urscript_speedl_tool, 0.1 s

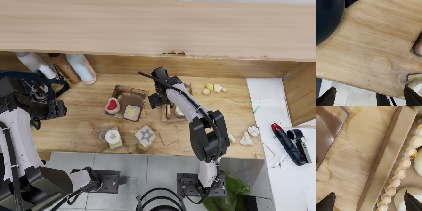R 27 774 367, -8 98 20, 93 0 37, 91. L -427 645 256, -8 94 33, 97 0 24, 91. Camera 852, 1 91 41, 100 -1 0

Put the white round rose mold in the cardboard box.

speedl(in_tool([-0.050, -0.289, -0.031, 0.13, 0.00, -0.37]), a=5) # right
rq_move(0) # right
speedl(in_tool([0.000, 0.000, 0.000, 0.00, 0.00, 0.00]), a=5) # left
rq_move(0) # left
